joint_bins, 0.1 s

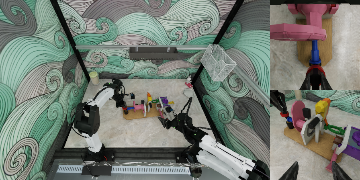R joints 36 45 20 -1 -2 -1, 235 -121 152, 70 57 -43, 63 -78 0, 59. L joints -16 102 82 -62 21 64, 331 150 128, 5 -38 -92, -99 -14 1, 20. Camera -132 66 861, 65 1 -76, 1 -100 0

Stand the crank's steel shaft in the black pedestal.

128 128 128 128 128 128 159 127 128 128 129 127 127 0
